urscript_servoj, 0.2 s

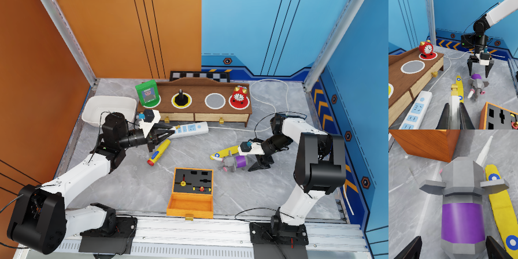R joints -3 104 63 -63 -37 -109, 258 -211 63, -18 61 -77, 97 23 -4, 74. L joints -17 69 34 22 51 8, 284 83 236, 36 -92 -16, -93 -37 4, 12. Camera -134 -26 905, 54 4 -84, 4 -100 -2
servoj([-0.0452, 1.8139, 1.0927, -1.0965, -0.6487, -1.9088]) # right
rq_move(55) # right
servoj([-0.2940, 1.2030, 0.5942, 0.3837, 0.8904, 0.1473]) # left
rq_move(223) # left

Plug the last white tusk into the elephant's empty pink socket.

servoj([-0.0256, 1.8203, 1.0785, -1.0227, -0.6734, -1.8777]) # right
rq_move(56) # right
rq_move(255) # left
